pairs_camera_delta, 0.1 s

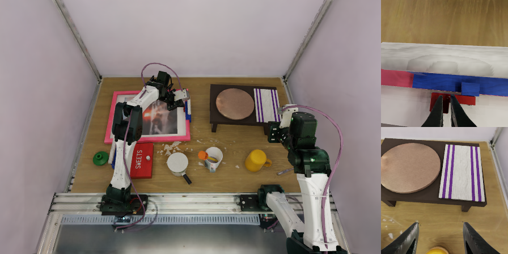R 317 -11 769, 1 -40 91, 100 -1 -1, 34. L -44 -119 1111, 62 25 74, 15 89 -42, 0. Camera 950, 0 -51 -86

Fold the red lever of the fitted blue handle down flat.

R: position x=+0 y=+0 z=+0 grip=+1 | L: position x=-8 y=+1 z=+9 rotation rx=-0.4 ry=-0.5 rz=+0.8
